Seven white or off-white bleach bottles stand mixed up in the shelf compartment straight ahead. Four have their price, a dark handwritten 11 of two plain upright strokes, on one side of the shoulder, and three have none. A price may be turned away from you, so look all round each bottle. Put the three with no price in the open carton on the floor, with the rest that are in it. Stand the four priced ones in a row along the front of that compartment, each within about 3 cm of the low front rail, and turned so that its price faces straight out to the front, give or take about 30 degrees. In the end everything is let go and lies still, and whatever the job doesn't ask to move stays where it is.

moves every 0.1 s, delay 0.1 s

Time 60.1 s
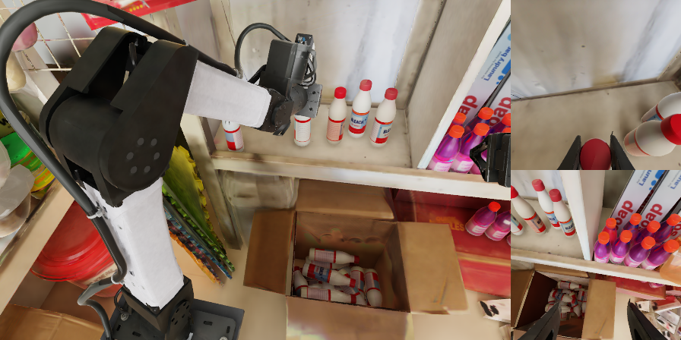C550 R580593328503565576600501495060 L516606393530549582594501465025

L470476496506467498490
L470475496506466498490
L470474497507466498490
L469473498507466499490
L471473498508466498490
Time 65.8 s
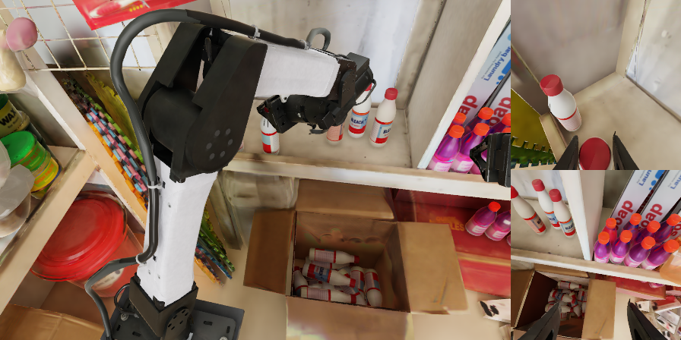C550 R580593328503565576600501495060 L493606384439543567575502566036

L500501500500500500512
hold
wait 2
L505496494
L511492487
L519486481
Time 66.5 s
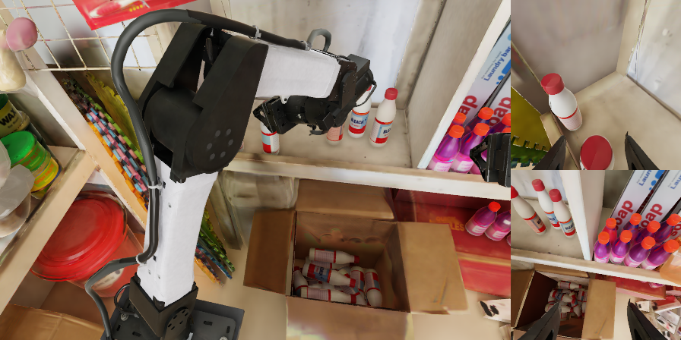C550 R580593328503565576600501495060 L493607383439543567575502566053

L527479482504501496500
L529479487507505494500
L528484490508508494500
L521489495506514497500
L514491497504520501500
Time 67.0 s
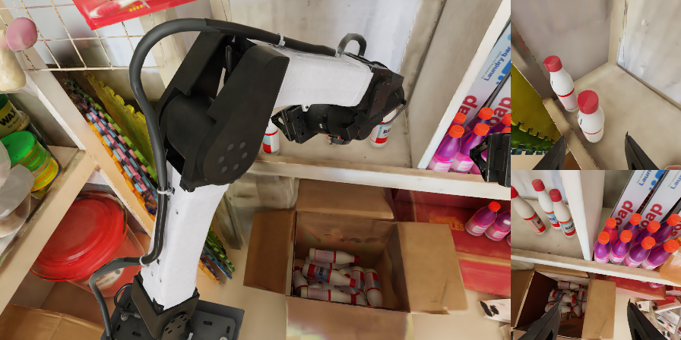C550 R580593328503565576600501495060 L504606375445543572580501560053

L509489499502524505500
L507489498499526511500
L509495497497528514500
L512501497496530515500
L515503498497531514500
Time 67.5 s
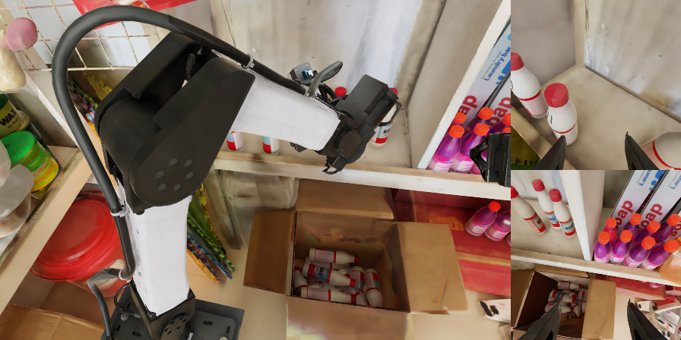C550 R580593328503565576600501495060 L510607376470535589593490536053

L517504499497532513500
L518504500498532512500
L520503501499532509500
L520502503501532507500
L521501502502532505500
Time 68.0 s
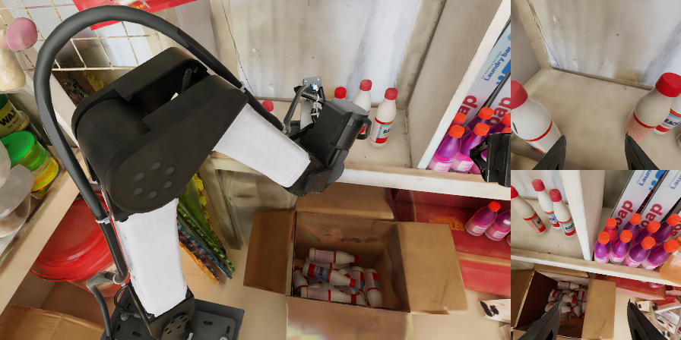C550 R580593328503565576600501495060 L516612375500533595600497501053

L523502502502533504500
L523504501502531504500
L520504500501525504500
L519507498500523504500
L517505498501521502500
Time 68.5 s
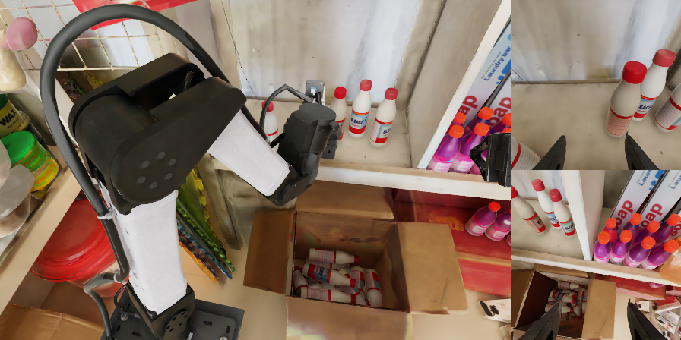C550 R580593328503565576600501495060 L521614376528530591596499471053

L515503500502520501500
L513504499501518501500
L513504499501517501500
L514503499502518500500
L511501499502514500500
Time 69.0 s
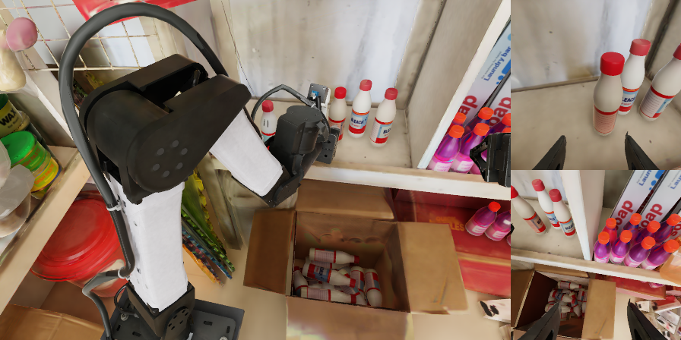C550 R580593328503565576600501495060 L525616377545529585589499454053

L508500498501510501500
L506497498501507501500
L504496499501505500500
L503496500501504500500
L502496500501504500500
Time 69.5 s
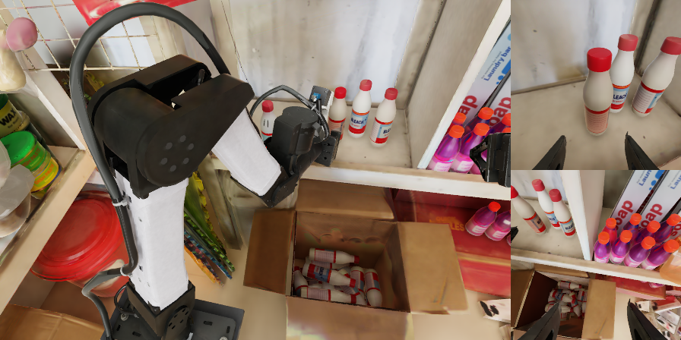C550 R580593328503565576600501495060 L527617376551529581585499447053

L501496501501503500500
L501495501
L501495500
L501495501
L500496501
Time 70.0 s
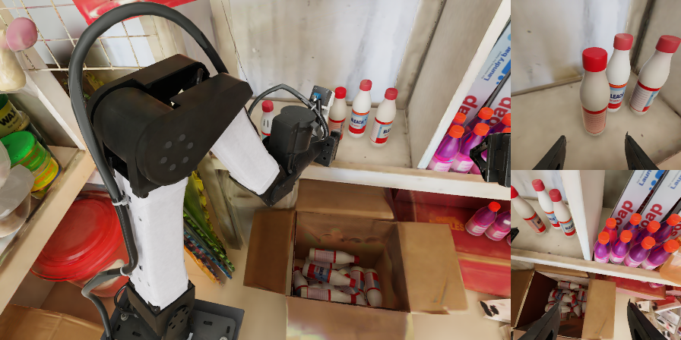C550 R580593328503565576600501495060 L527618376553529579583500444053

L500496501
L500496501
L500496501
L508497514
L515498527
L521499534502499499500
L521509532
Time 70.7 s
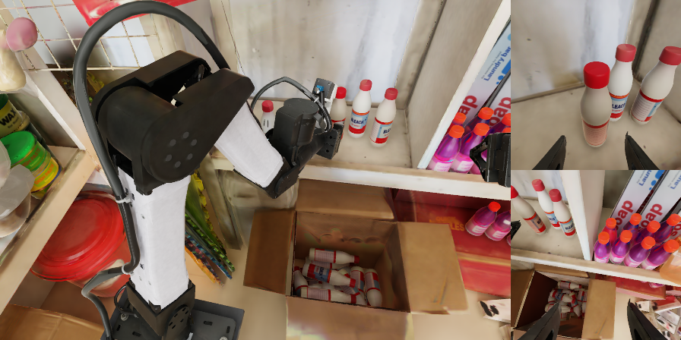C550 R580593328503565576600501495060 L530615381553527580583500445053

L518515525
L515515523
L512512517
L509510513
L507509508
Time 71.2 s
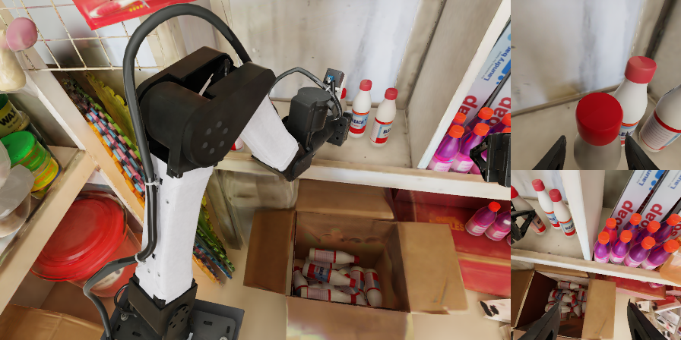C550 R580593328503565576600501495060 L536617390553527581584500445053

L505508505
L504509504
L503509503
L503509503499501501493
L503509503499501501493
L502508502499500501486
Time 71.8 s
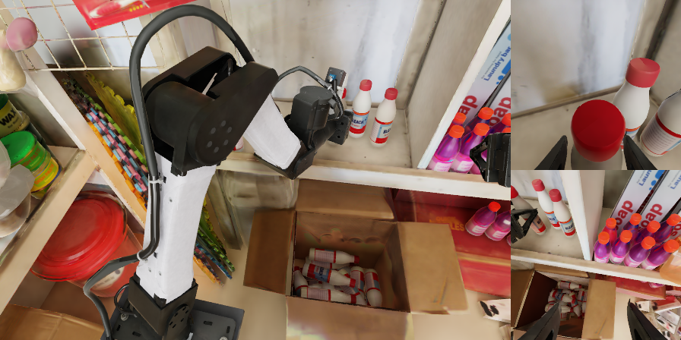C550 R580593328503565576600501495060 L537618391553527580583500445049

L502504501500500500486
L501501501500500500486
L501501501500500500486
L500501500500500500493
L500501500500500500493
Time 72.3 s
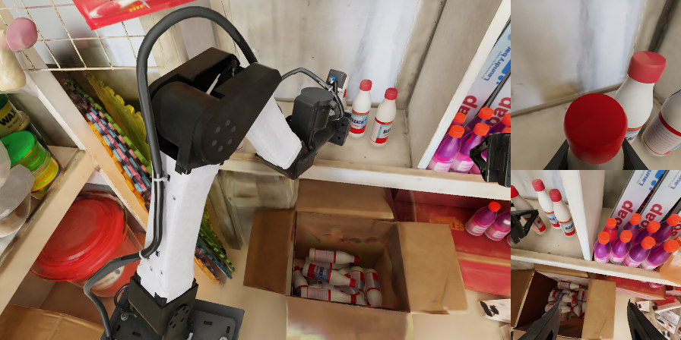C550 R580593328503565576600501495060 L537619391553527580583500445040

L500488500500500500493
L500476500
L500461498
L499447497
L500440489502503497490
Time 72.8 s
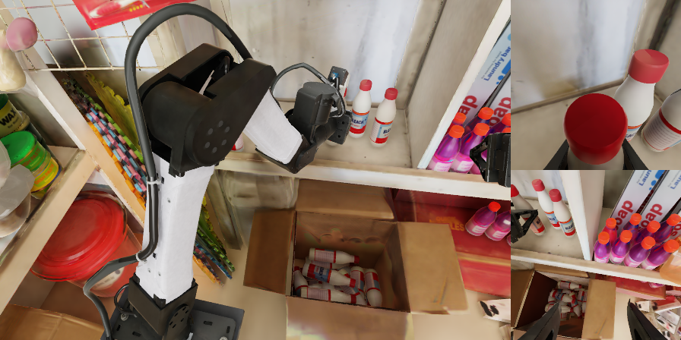C550 R580593328503565576600501495060 L536619391552534579583501445040

L501435481503506497490
L501444469501510498490
L500457460499513500490
L500473459498513501490
L501483454496515503490
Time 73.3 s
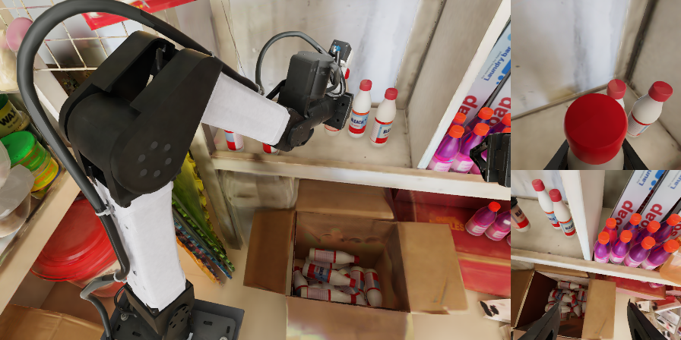C550 R580593328503565576600501495060 L534604383556539573579500439040

L501487450495516504490
L501484452496515503490
L502480452498515503490
L501482449497516504490
L500486452497515504490
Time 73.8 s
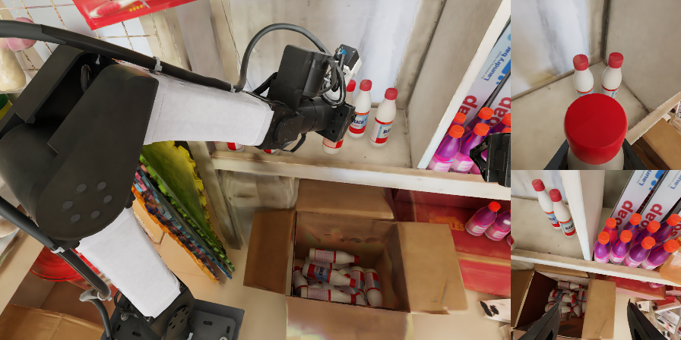C550 R580593328503565576600501495060 L533602367563552558568499427040

L500491453497514504490
L499499452496513506490
L499502456496511506490
L498510461496509507490
L497518464495506509490
